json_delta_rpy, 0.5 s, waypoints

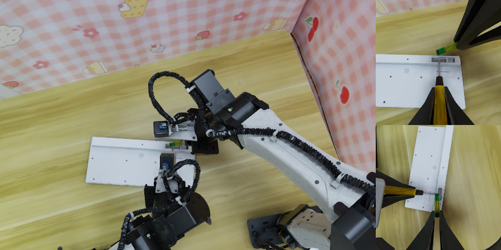R 251 -15 89, -2 49 -87, 99 -11 -8, 9. L 183 35 52, 67 -16 -73, -22 -98 2, 17. Camera 141 0 758, 22 -4 -98, -19 -98 0

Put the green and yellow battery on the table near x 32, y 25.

{"right": {"position": {"x": 2.2, "y": 8.1, "z": -0.9}, "rotation": {"roll": -0.2, "pitch": -0.2, "yaw": -0.2}, "grip": 0.04}, "left": {"position": {"x": 34.7, "y": 137.5, "z": 72.2}, "rotation": {"roll": -4.5, "pitch": -4.4, "yaw": 0.0}, "grip": 0.00}}
